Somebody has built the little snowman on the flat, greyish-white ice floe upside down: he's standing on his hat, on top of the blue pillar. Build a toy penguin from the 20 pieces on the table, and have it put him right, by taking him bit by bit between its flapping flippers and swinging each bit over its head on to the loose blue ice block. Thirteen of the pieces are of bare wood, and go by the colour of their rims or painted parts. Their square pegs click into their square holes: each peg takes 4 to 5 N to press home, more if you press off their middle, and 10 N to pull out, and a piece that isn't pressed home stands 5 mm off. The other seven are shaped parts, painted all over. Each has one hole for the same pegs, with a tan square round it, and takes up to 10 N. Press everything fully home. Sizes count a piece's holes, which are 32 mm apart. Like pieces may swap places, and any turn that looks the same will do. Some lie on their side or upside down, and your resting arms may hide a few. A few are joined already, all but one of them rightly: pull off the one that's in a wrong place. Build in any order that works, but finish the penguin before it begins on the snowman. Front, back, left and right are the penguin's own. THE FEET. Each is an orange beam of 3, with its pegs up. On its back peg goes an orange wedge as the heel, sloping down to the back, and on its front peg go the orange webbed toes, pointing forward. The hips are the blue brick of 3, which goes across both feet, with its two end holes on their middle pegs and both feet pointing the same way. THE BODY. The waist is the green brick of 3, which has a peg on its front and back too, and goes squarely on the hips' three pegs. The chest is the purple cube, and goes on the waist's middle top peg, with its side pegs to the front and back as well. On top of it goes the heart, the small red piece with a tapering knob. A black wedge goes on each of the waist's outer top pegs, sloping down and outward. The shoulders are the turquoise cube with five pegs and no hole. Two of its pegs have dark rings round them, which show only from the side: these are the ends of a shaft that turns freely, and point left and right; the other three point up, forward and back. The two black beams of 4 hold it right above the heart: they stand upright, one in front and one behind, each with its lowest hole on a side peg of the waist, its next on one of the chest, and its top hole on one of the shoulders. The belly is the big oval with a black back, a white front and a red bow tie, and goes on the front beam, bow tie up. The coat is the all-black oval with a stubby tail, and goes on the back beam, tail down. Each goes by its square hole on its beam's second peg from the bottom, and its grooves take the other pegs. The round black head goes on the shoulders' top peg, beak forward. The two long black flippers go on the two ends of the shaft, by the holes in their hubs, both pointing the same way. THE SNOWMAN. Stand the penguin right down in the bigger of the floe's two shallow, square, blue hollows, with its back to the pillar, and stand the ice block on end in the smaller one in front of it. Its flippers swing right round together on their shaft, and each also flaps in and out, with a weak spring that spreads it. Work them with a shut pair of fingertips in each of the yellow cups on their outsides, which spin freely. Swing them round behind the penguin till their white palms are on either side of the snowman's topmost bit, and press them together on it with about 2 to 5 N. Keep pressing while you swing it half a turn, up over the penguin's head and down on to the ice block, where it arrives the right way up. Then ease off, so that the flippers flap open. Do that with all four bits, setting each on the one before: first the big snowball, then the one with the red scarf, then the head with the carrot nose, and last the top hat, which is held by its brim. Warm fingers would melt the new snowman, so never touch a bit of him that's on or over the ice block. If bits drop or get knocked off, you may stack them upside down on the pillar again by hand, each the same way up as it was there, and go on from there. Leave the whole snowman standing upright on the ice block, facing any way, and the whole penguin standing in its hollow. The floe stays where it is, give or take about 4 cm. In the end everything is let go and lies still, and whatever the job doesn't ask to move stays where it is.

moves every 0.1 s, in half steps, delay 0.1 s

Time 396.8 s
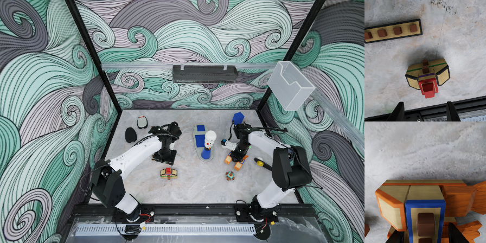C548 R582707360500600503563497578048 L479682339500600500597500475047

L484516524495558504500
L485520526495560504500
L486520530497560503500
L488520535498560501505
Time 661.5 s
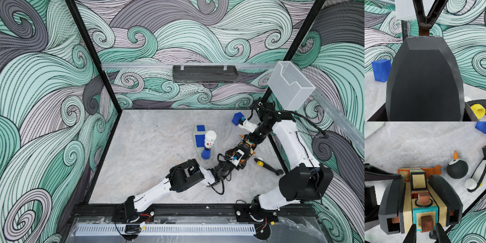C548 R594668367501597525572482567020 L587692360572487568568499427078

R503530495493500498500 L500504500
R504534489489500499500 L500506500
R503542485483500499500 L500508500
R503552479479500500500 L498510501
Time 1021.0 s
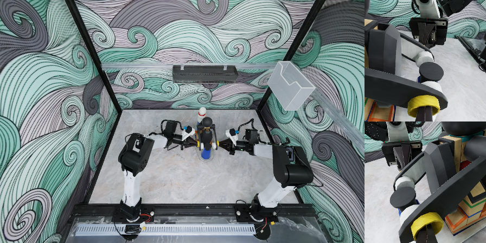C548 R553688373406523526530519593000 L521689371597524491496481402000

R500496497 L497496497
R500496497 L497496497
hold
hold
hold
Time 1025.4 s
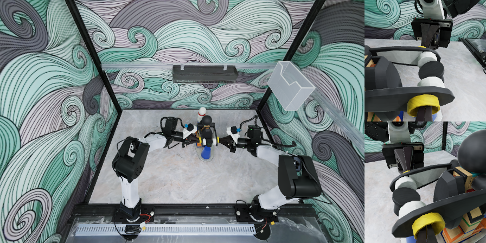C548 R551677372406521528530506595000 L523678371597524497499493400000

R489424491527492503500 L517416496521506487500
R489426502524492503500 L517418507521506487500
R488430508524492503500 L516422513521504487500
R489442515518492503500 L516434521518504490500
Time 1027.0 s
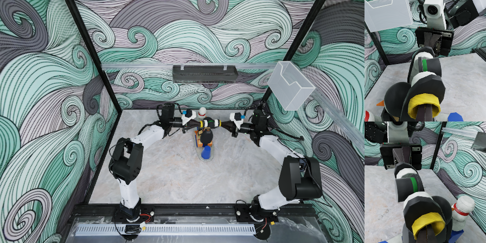C548 R550653383406513533530479593000 L523654381599514506503516401000

R485498486500492503500 L510504494500508497500
R485498486500492503500 L510504494500508497500
R485498486500492503500 L510504494500508497500
R485498486500492503500 L510504494500508497500
R485498486500492503500 L510504494500508497500
R485498486500492503500 L510504494500508497500
R485498486500492503500 L510504494500508497500
R485498486500490503500 L510504494500508497500
R485498486500490503500 L510504494500508497500
R485498486500492503500 L510504494500508497500
R485498486500492503500 L510504494500508497500
R485498486500490503500 L510504494500508497500
R485498486500492503500 L510504494500508497500
R486496493500492503500 L510502502500506497500
R489492502500492503500 L511498509503506497500
R486488512503492503500 L510496521505506496500
R486484520503492503500 L511496531505504496500
R484482530505492503500 L508494540506504495500
R483482538505492503500 L507494547506504495500
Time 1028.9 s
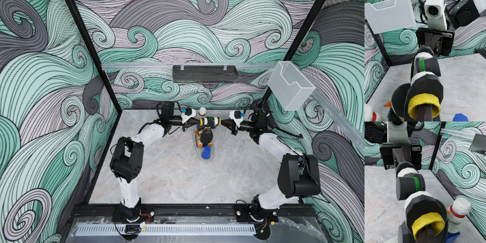C548 R550652386406512533530478593000 L522652385599513507505518402000

R481484545505492503500 L505496554506502495500
R482488550505492503500 L504500557507502496500
R481494551504492502500 L506506559506502498500
R482498553503494503500 L506512559505502496500
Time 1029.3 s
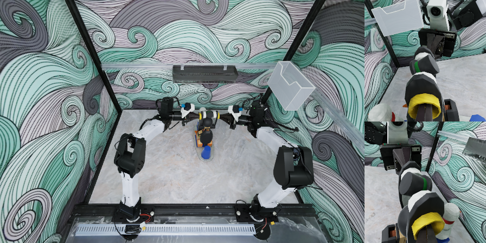C548 R549650395406511533529475592000 L522651394599511510508521403000

R482506553503494503500 L504520557505502496500
R482512553501494502500 L506526556
R481518551 L505532554503502497500
R481524548 L505538551
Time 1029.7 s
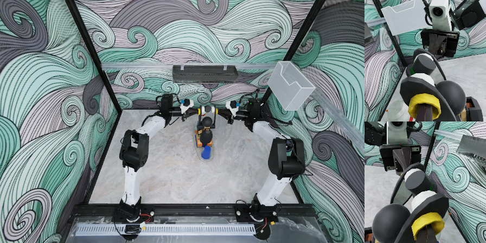C548 R548651405406511532529474592000 L521652404599510514511524403000

R482518529 L508532530
R484518524 L507532526
R484520522498496501500 L507534523
R484520519 L507534520500504500500
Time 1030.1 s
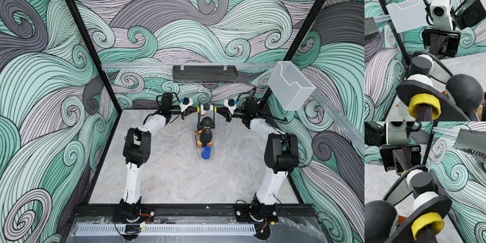C548 R548654411406511532528474592000 L520655410598509515512524404000

R484520519 L507534518
R485518516 L507532515
R485520516 L509534516
R486520515497496503500 L509536516497506500500
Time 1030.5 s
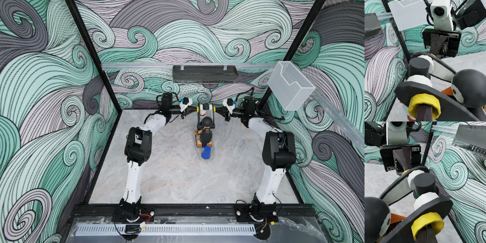C548 R547656413406511532528474592000 L520657413598509516513524404000

R485520513 L509534513
R487516509 L508530509
R485512505 L508524503
R486508499 L507520499
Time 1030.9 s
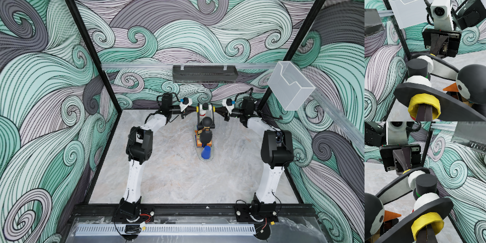C548 R547658415406511532528475592000 L520659415598509516513524404000

R485508497 L506518498
R486510496 L506518495
R486508496 L506518495
R486508496 L506518495
R486508496 L506518495
R486510496 L506518495
R486510496 L506518495
R487510498 L507518496
R487510498 L507518496
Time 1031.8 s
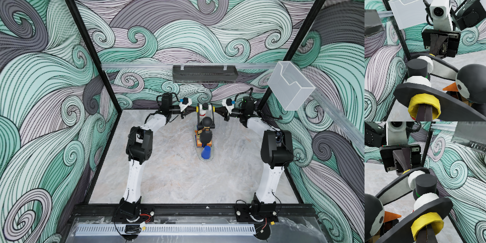C548 R547658415406511532528475593000 L519659415598509515512524404000

R487510498 L507516496
R489508496 L507516496
R489508496 L507516496
R489508496 L507516496
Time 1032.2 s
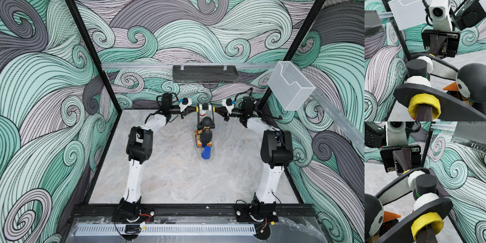C548 R547658416406510532528475593000 L519659415599508515512525404000

R489508496 L507514496
R489508496 L506514495
R490508495 L506514495
R490506495 L506512495
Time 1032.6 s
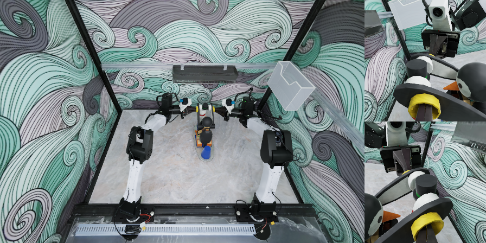C548 R547658416406510532528475592000 L519659415599508514512525404000

R490506495 L508512493
R490506495 L508512493
R490506495 L506512495
R490506495 L506512495
R490506495 L508512493
R492504494 L508512493
R492504494 L508512493
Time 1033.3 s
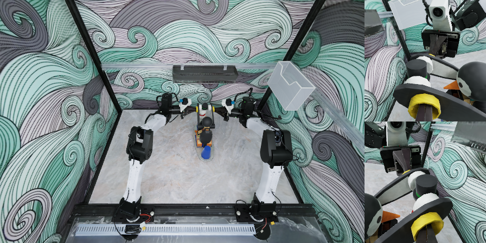C548 R547658416406510532528475592000 L519660415599508515512525404000

R492504494 L508512493
R492504494 L508512493
R492504494 L508510493
R492510499494498500500 L506518500494502502500
R490514506494498500500 L504526507491500502500
R491516508494498500500 L504528507491500502500
R490514506494498500500 L504526507491500502500
R493510504 L505520503494500502500
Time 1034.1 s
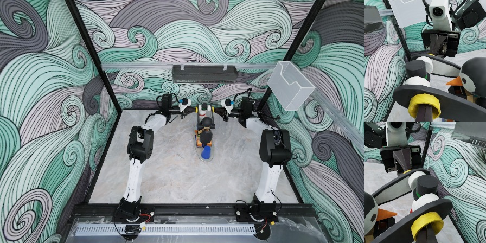C548 R547661417406511532528476593000 L519662416599509515512524404000

R493504504 L505514503494500502500
R493502504 L505514503494500502500
R493504504497498500500 L505514503494500502500
R493504504 L505516503494500502500
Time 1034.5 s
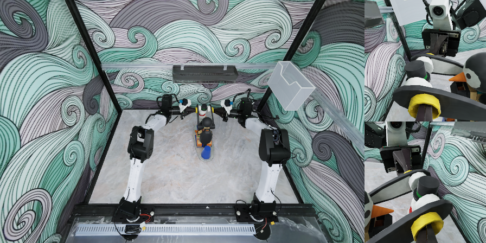C548 R546662418406511532529477593000 L519664417599509515512523404000

R493506504 L505516503494500502500
R493508504496498501500 L505518503494500502500
R493508504 L505520503494500502500
R491506502 L505518503494500502500
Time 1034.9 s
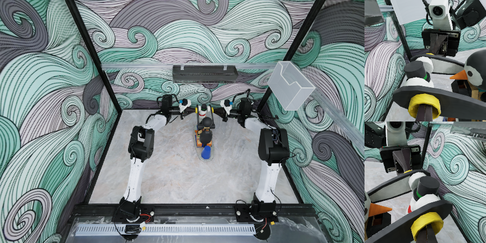C548 R546663419406511532529477593000 L519665418599509515512523403000

R491508502 L505518503494500502500
R492504499 L504512499494500502500
R492500497 L503506495494498502500
R492500497 L503506495494498502500
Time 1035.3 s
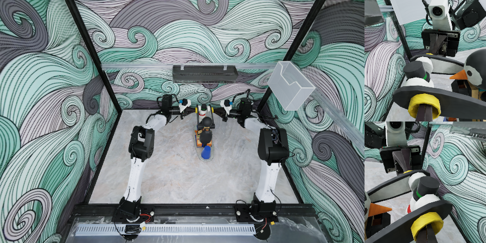C548 R546663419406511532529477593000 L519665418599509514512524404000

R492500497 L503508495494498502500
R492500497 L503508495494498502500
R492500497 L503508495494498502500
R492500497 L503508495494498502500
R492500497 L503508495494498502500
R492500497 L503508495494498502500
R492500497 L503506495494500502500
R492500497 L503506495494500502500
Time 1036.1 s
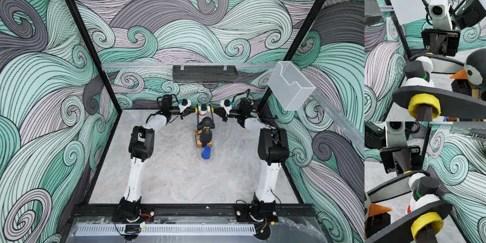C548 R546663419406511532529477593000 L519665419599509514512524404000

R492500497 L503504495493500501500
R492500497 L503506495491500502500
R492500497 L503506495494500502500
R492500497 L503506495494500502500
R499500498 L499506498494498502500
R503500500 L494504502491496502500
R510500502496500498500 L488506505491496502500
R514500504 L485506507494496502500
R517500504497502500500 L482506507494494502500
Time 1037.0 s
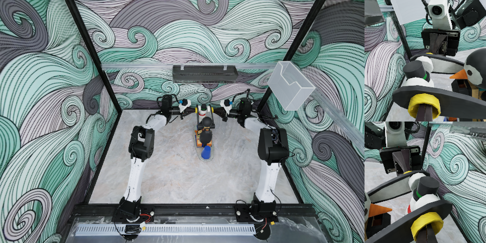C548 R546663419406511532529478593000 L519665419599509515512524404000

R520500504 L481506509494494502500
R518500506 L481506509491494502500
R518500506 L481506509493494501500
R518500506 L481506509493494501500
R518500506 L481504509494494502500
